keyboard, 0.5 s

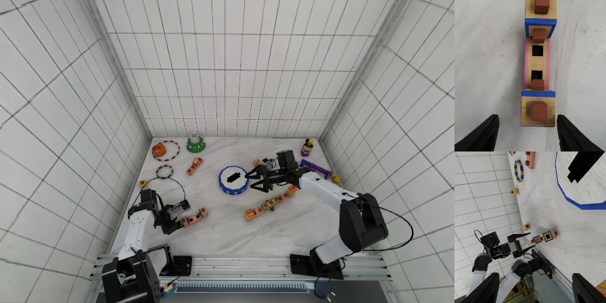R 106 712 432, -89 45 8, 43 89 -18, 69. L -212 828 298, 43 87 25, 50 0 -86, 54. Camera 893, 0 76 65, 100 0 0

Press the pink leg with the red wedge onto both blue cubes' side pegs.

L> a6 r19 w49 k3 q4 j2
